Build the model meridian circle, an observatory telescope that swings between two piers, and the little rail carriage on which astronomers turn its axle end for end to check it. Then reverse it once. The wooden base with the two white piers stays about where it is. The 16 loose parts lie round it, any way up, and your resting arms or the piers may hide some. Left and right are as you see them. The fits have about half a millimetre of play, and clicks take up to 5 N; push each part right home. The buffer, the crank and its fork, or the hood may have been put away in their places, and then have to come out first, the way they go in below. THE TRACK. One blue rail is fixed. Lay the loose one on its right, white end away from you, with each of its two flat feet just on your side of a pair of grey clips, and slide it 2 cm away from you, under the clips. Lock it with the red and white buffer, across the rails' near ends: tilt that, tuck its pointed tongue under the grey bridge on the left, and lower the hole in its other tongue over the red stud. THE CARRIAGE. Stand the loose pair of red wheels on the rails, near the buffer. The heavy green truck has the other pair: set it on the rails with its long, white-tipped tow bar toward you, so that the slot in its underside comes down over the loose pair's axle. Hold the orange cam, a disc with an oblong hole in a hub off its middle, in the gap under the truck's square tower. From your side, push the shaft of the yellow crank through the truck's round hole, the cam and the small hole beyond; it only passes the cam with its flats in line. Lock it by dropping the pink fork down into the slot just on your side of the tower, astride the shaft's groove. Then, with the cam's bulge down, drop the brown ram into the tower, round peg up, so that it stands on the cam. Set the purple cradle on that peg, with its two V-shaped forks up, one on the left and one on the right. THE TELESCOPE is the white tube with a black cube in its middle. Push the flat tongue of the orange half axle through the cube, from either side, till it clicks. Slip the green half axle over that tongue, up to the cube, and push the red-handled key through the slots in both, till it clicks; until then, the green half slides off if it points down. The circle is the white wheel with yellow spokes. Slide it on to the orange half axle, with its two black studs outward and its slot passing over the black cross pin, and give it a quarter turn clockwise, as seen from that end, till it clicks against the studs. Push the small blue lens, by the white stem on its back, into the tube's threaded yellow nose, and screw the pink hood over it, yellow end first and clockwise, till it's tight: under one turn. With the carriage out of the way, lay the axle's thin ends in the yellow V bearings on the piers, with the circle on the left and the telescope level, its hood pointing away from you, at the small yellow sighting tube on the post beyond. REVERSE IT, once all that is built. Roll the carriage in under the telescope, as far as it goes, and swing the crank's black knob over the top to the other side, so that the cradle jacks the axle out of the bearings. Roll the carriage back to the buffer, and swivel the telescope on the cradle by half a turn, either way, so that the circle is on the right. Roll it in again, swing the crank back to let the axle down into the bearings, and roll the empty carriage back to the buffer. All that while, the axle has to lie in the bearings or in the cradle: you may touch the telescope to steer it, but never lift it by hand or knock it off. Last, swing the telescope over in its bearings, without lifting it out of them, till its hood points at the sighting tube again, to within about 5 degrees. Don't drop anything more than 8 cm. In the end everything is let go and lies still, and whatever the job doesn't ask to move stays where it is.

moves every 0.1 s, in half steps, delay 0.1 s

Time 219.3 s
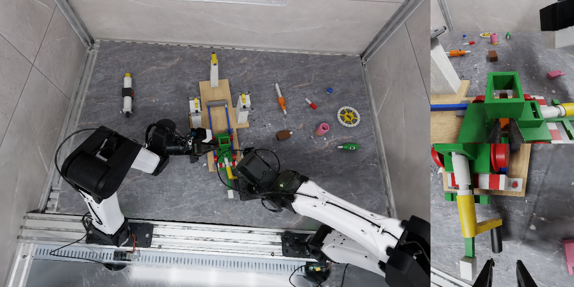C570 R522694282472594519595524519026 L505688315597523510510501400008

R477498514507496516500
R477494516507496516500
R475488518507496514500
R477490516507496514500
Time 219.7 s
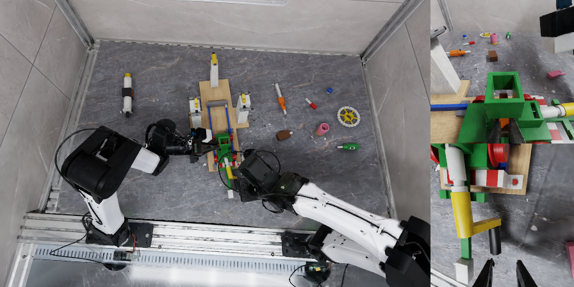C570 R522696282470594519595526519026 L505688315597523510510501400008

R477490516505496512500
R479490516505496512500
R481492513505498510500
R487494509504498506500
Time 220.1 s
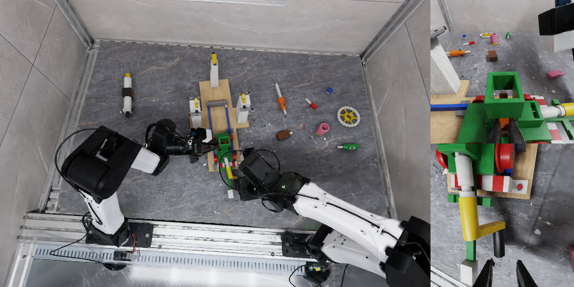C570 R521695283467592520593529521026 L505688315597523510510501400008

R490496505
R496498502
hold
hold
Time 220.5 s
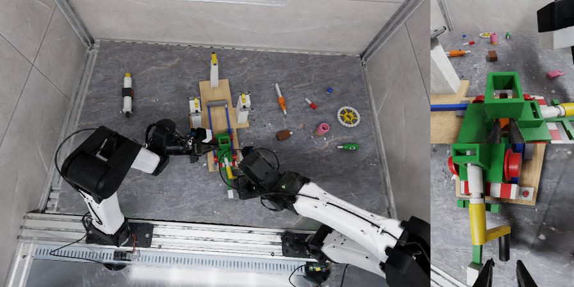C570 R519694284465591521593531522026 L505688315597523509509501400008

hold
R494512500
R490522503
R488528505
R490530503
R494526500
R496524498
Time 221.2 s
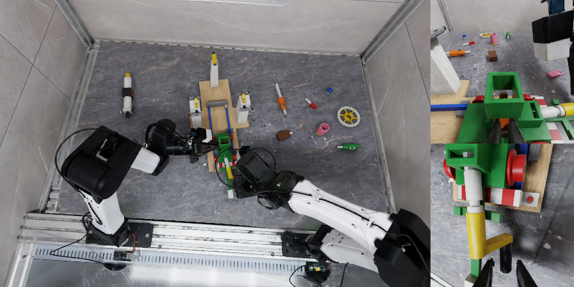C570 R518697285465591521593531522026 L505688315597523509509501400008

R496524500
R496522498
R498522498
R500520496
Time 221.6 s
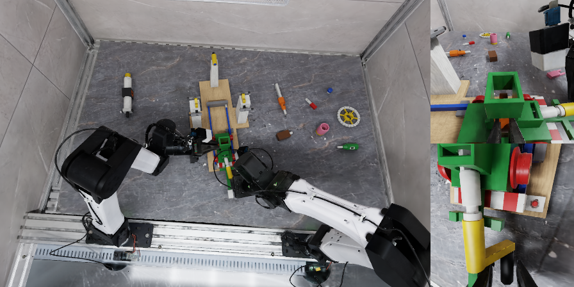C570 R516700286464591521592531522026 L505688315597523509509501400008

R502516496
R504514496
R506512494
R506512494
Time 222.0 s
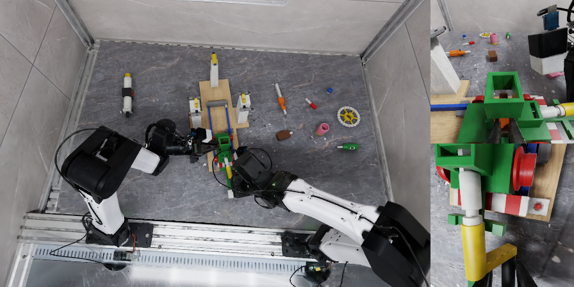C570 R516701286464591522592532523026 L505688315597523509509501400008

R508512493498502498495
R508512493498502498495
R506510494498502498495
R502504498498502498495
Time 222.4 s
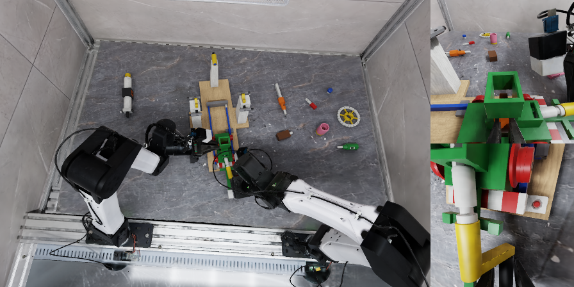C570 R516702286464591521592531522022 L505688315597523509509501400008

R500502500500500498495
R500500500500500500495
R500498500500500500495
R500498502500500500495
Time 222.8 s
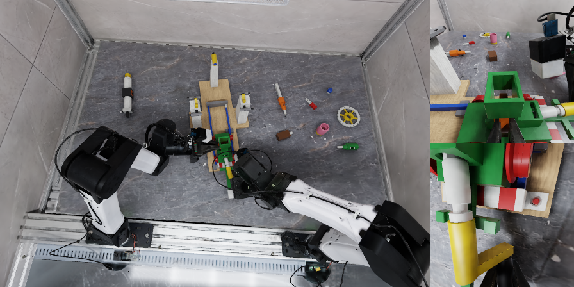C570 R517702285465591520593531522015 L505688315597523509509501400008

R500498502500500500495
R500498502500500500495
R500498502500500500495
R500498502500500500508
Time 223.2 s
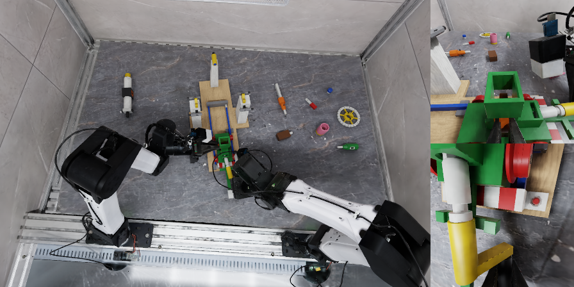C570 R517702285465591520593531522013 L505688315597523509509501400008

hold
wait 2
R504492500500502496500
R508486499499504492500
R512480499499508488500
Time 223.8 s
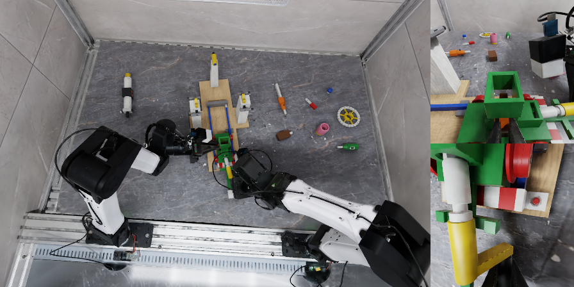C570 R517702285465592520593531522013 L505688315597523509509501400008

R514476499501510486500
R512472499503510486500
R512470499503510486500
R510466499503512486500
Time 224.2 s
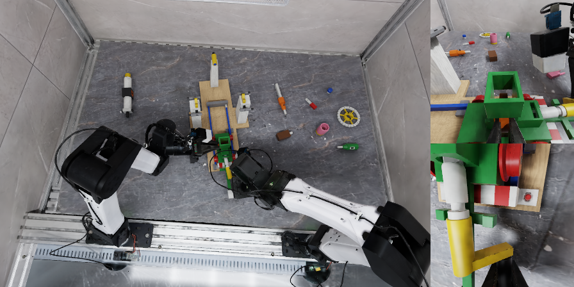C570 R518700285472594520595525518013 L505688315597523509509501400008

R508464499505512486500
R504466498507512487500
R502466498507512487500
R502474500505508492500
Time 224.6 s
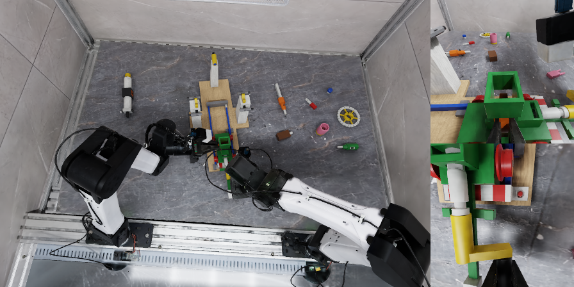C570 R519696284480595522598517514013 L505688315597523509509501400008

R502480502506506496500
R500488502
R500490502
R500490502
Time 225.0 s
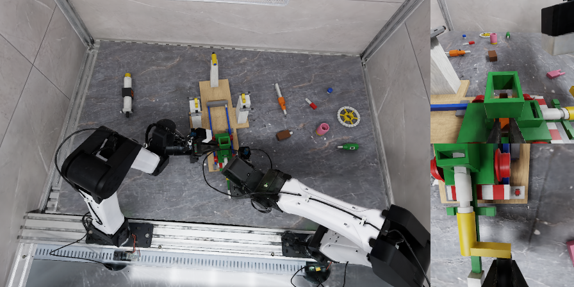C570 R519695284483596524598515511013 L505688315597523509509501400008

R500490502
R500490502
R500490502
R500492502
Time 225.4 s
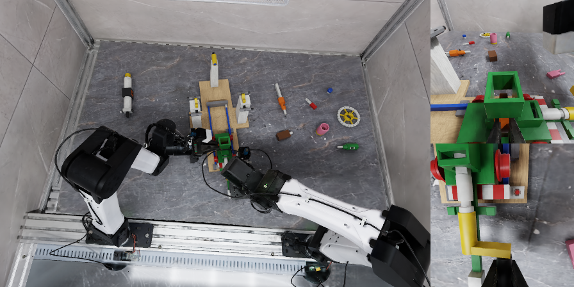C570 R519694284484595525598514511013 L505688315597523509509501400008

R500496502
hold
hold
hold
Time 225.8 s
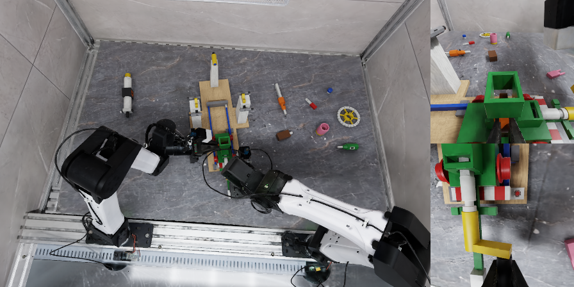C570 R518693284483595526598514511013 L505688315597523509509501400008

R502500502500500500490
hold
hold
hold
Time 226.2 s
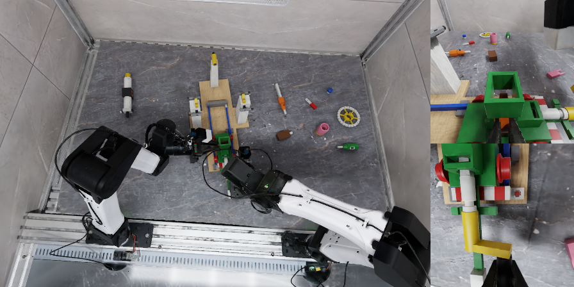C570 R518693284483595526598514511013 L505688315597523509509501400008

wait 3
R498500500498498506490
R498502500497498512490
R498504500497498518490
R500510498496498522490
R500514496495498514490
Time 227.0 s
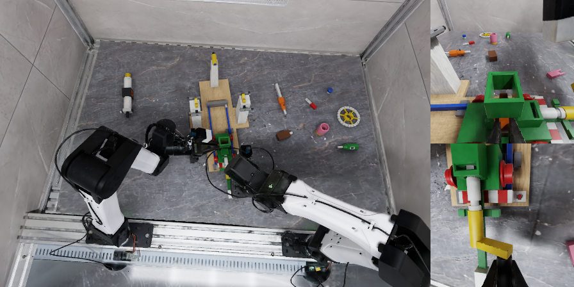C570 R518692285478594526597520512013 L505688315597523509509501400008

R500512496495498508490
R500512496494498504490
R502512496494498504490
R502512496
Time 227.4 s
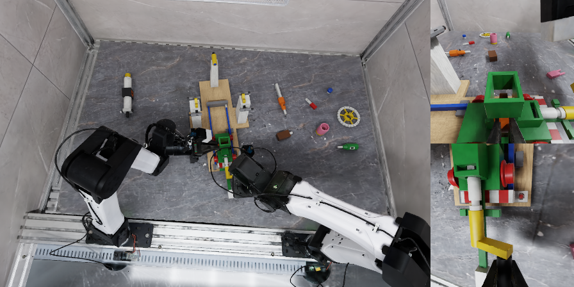C570 R518692285474593526596524512013 L505688315597523509509501400008

R500512496
R500510496
R498506496
R500506496
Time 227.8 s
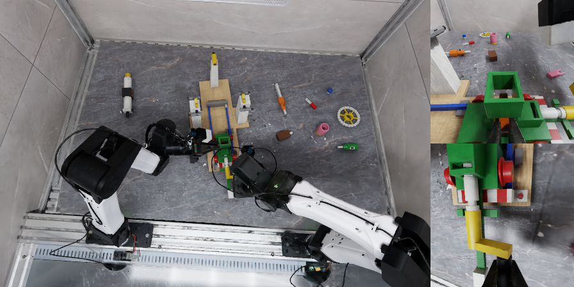C570 R518693285473593524596525512013 L505688315597523509509501400008

R500504498
hold
hold
L502502500
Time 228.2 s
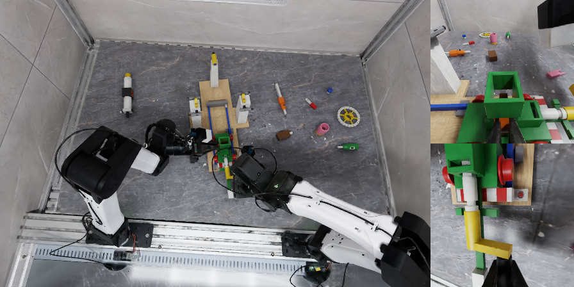C570 R518694285472593524596526512013 L505688315597523510510501400008

L502504500500498500493
hold
hold
hold
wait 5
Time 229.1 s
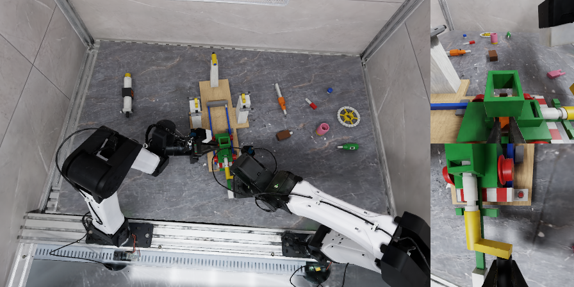C570 R518694285472593524596526512013 L505689315597523510510501401008

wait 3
L502500500
hold
hold
R500500500500500504490
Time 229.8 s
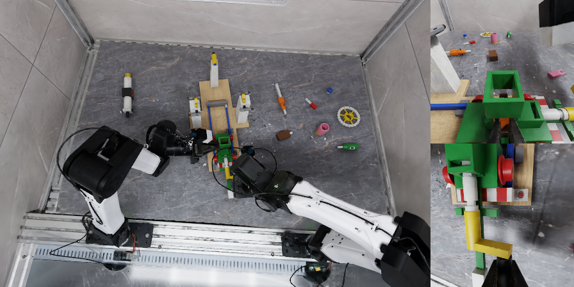C570 R518694285472593524596526512013 L505689315597523510510501401008

R500502500499500508490
R498502500499498512490
R498496502499500516490
R496492506501500514490
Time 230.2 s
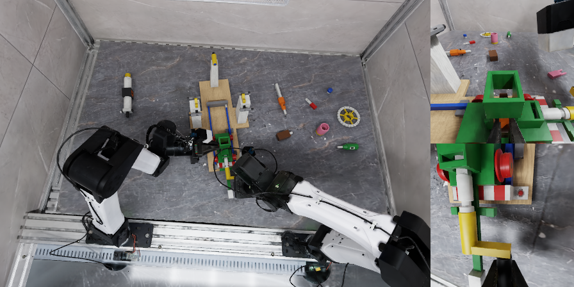C570 R519695284470593522595528512013 L505689315597523510510501401008

R495488510503500510490
R495490514
R497490516
R495490518
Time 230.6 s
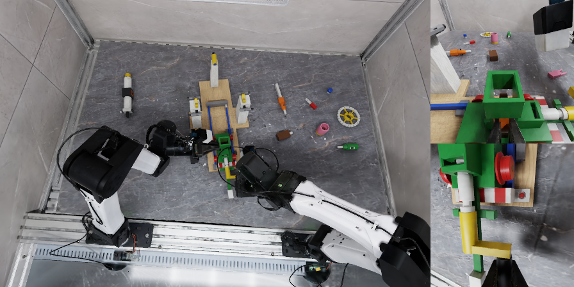C570 R519695285466591522594532512013 L505689315597523511511501401008

R495492520
R494492523
R492488525
R492484529504504502490
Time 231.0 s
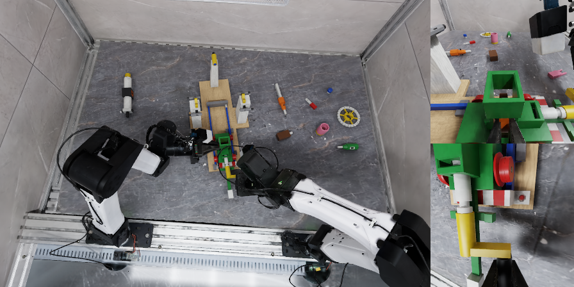C570 R519696286465592520594533513013 L505689315597523511511501401008

R492482531506504502490
R494482528506504502490
R493484521504504502490
R493486519504504502490
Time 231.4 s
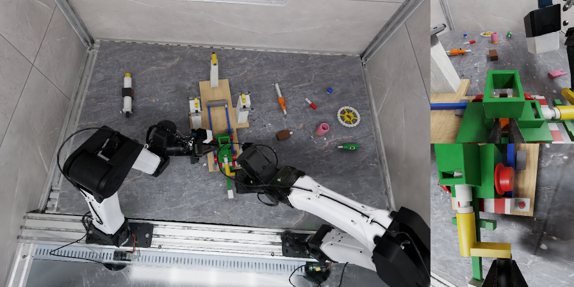C570 R518696287465592520594533513013 L505689315597523511511501401008

R493486517504504502490
R495486516504504502490
R495484516504504502490
R495486512
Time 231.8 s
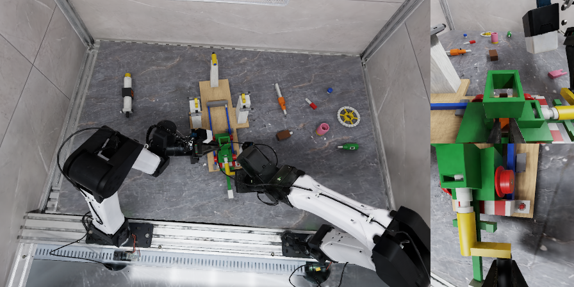C570 R518696288465591521593533513013 L505689315597523511511501401008

R497492508
R496494504
R496496504
R496496504
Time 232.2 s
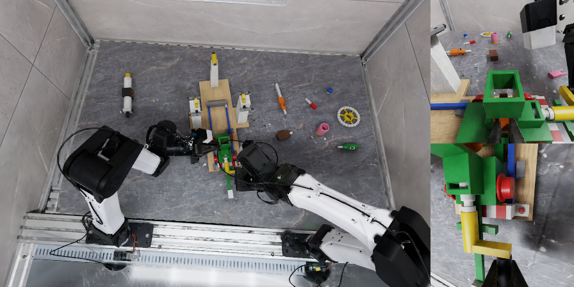C570 R518695289465591521594533512013 L505689315597523511511501401008

R496496504
R496498504
R496498504
R496498502
R496498502
R498498504
R498498504
R498498504
R498498502
R498498504
R498498504
R500498500502500494490
R500500498503500488490
R502498500505500484490
R502498498505500482490
R505500492501500486490
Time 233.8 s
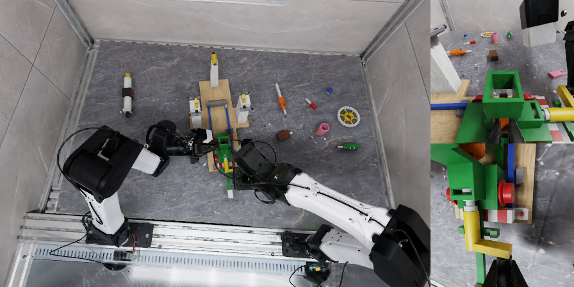C570 R518694290470592525595528512013 L505689315597523511511501401008

R505502490499498490490
R506502494
R506502500
R504502504
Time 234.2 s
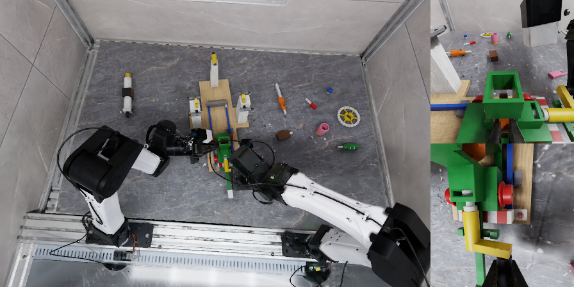C570 R517694291473593526596524511013 L505689315597522511511502401008

R502502506
R502500506
R501498508
R501498512
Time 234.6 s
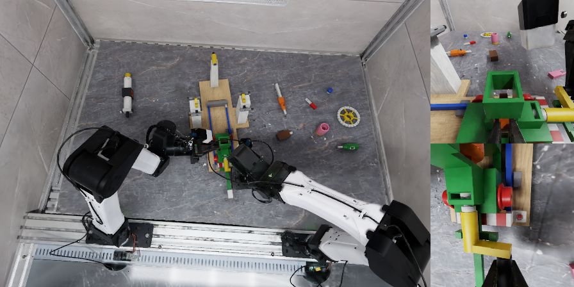C570 R517694291475594525597523511013 L505689315597523511511501401008

R499498514
R499498512500498502490
R499494512
R497492512502498504490
